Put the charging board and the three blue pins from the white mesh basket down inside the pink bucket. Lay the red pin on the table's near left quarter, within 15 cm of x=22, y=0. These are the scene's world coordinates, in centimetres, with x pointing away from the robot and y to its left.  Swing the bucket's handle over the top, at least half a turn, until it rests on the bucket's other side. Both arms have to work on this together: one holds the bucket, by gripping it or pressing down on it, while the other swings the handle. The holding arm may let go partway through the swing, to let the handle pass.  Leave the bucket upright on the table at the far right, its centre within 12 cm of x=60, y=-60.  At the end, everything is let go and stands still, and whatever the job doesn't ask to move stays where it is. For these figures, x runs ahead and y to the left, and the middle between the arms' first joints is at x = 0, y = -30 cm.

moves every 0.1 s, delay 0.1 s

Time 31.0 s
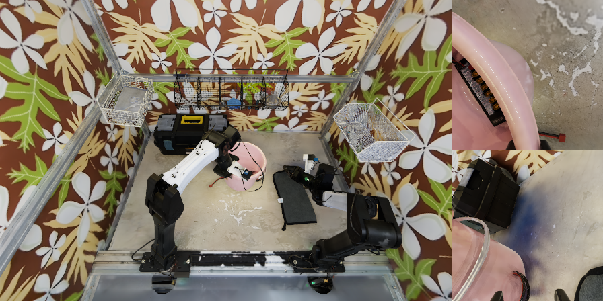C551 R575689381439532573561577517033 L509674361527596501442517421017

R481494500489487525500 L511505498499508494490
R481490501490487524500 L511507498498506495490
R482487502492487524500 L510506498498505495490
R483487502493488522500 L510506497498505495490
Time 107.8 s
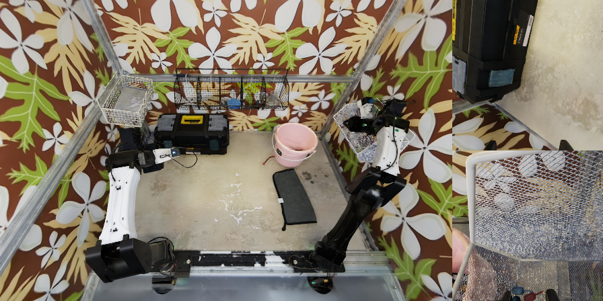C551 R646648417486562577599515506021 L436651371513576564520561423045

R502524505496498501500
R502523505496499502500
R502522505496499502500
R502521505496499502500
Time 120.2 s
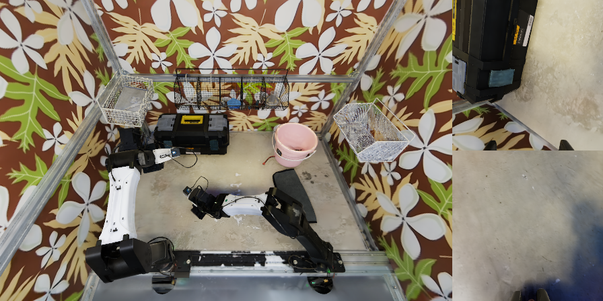C551 R465716346451579538557496582008 L436651371513576564520561423045

R486491495499496506493
R490491497500497504493
R492491499500498504493
R494491499501499503493
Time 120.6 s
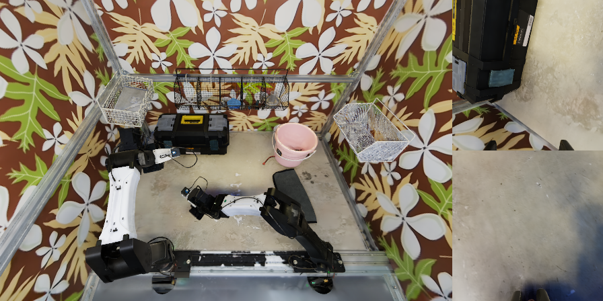C551 R462716345448578535555499584008 L436651371513576564520561423045

R495491501
R496491502
R497491504
R498492505
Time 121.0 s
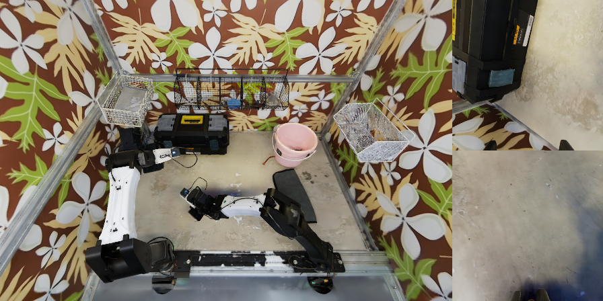C551 R461716343447577534554500584008 L436651371513576564520561423045

R499493504
R499494504
R500495503
R500495503
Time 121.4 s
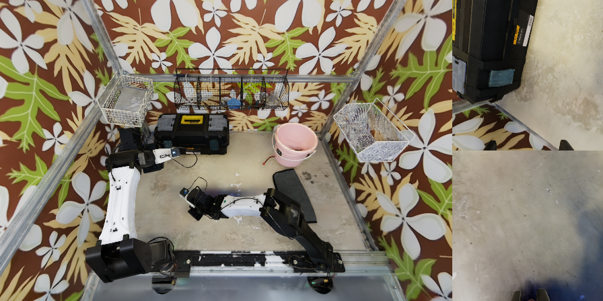C551 R460715344446577534554500584008 L436651371513576564520561423045

R501496502
R501496502
R501497501
R500497501
R500497501
R500497501
R500497501
R500497500500500500521
R500497500500500500521
R500497500500500500516
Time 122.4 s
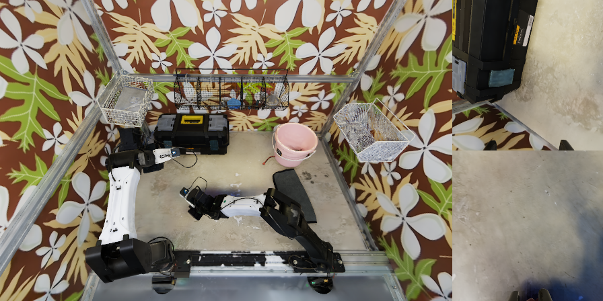C551 R460715344446576535554500584019 L436651371513576564520561423045

R500497500
R500497500
R500498500
R502494500
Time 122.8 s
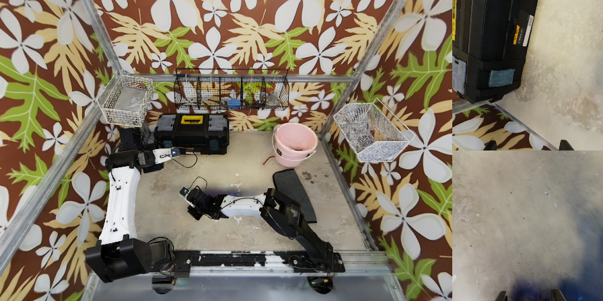C551 R460714344445576535554500584027 L436651371513576564520561423045

R504491500
R508482501
R511476502
R518474503500501499500
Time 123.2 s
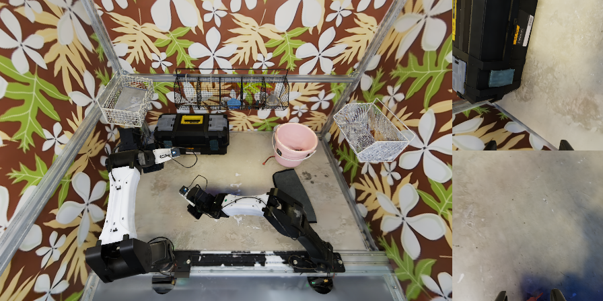C551 R461710344445575535554500584027 L436651371513576564520561423045

R525477506499502499500
R535485507499504498500
R542494507498506496500
R545499507497507495500
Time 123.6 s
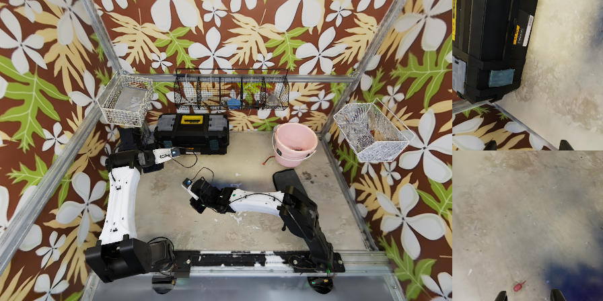C551 R466697346443572538556500583027 L436651371513576564520561423045

R545499507498507496500
R546497508498508496500
R546496508498509497500
R545496509498509497500
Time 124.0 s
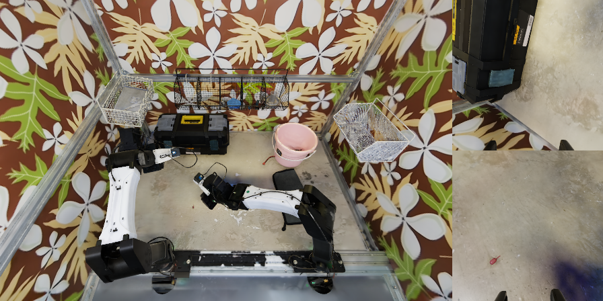C551 R479691349446573542561499579027 L436651371513576564520561423045

R545497508497509497500
R546499508497509497500
R546499508497509497500
R546500507497509496500
